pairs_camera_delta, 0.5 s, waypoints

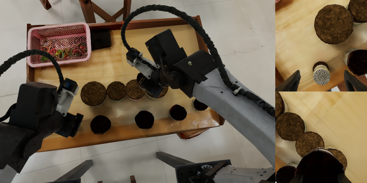R 32 -35 560, -34 4 94, 61 -75 25, 42. L -216 68 523, 3 -8 100, 92 39 0, 78. Camera 636, 10 -27 -96

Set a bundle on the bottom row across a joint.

R: position x=-54 y=+9 z=-7 rotation rx=+0.3 ry=-3.8 rz=-11.2 grip=-16 | L: position x=-12 y=+27 z=+1 rotation rx=-1.9 ry=-0.2 rz=+0.0 grip=-1
